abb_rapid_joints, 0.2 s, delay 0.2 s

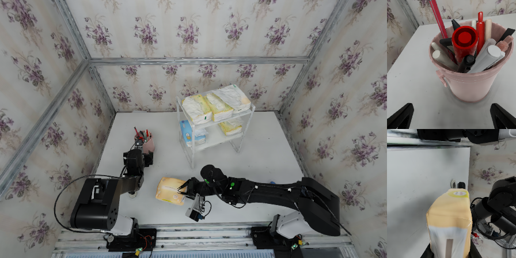R joints 62 87 45 10 -21 -101, 145 97 136, 6 87 -49, 5 49 87, 27. L joints -3 86 24 35 -14 5, 378 326 77, 87 20 -45, 13 -97 -19, 93. Camera -126 58 874, 64 -2 -77, -2 -100 1
T_ROB_R: MoveAbsJ [61.7,86.9,44.9,10.3,-21.2,-101.3], vmax, fine, tool0;
T_ROB_R: g_MoveTo 27.4;
T_ROB_L: MoveAbsJ [-3.3,86.3,23.5,34.7,-14.2,5.0], vmax, fine, tool0;
T_ROB_L: g_MoveTo 93.4;

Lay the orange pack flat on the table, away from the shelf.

T_ROB_R: MoveAbsJ [66.8,99.9,54.8,12.8,-25.3,-104.8], vmax, fine, tool0;
T_ROB_R: g_MoveTo 9.1;
